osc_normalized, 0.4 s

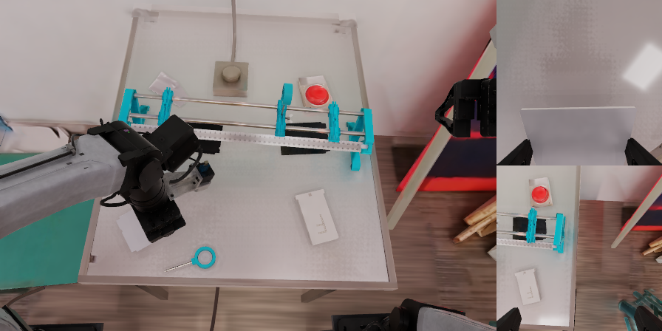R 274 -355 306, 47 1 -88, 0 -100 -1, 95. L 225 113 44, -1 2 -100, -87 -49 0, 77. Camera 11 -17 701, 43 -6 -90, -3 -100 5

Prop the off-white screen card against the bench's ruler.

[0.000, 0.000, 0.000, 0.000, 0.000, 0.000, -1.00, 0.079, -0.142, 0.049, -0.148, -0.230, 0.158, -0.41]
